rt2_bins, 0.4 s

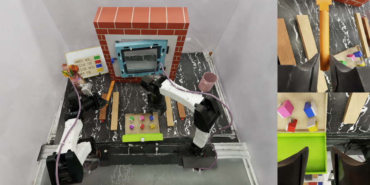R 186 -78 137, -2 -3 -100, 4 -100 3, 44. L 265 230 144, 73 -53 -43, -24 -79 56, 18. Camera -179 -1 964, 52 3 -85, -1 -100 -4

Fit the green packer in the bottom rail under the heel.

0 131 163 119 129 127 103 127 128 128 128 128 128 128 255
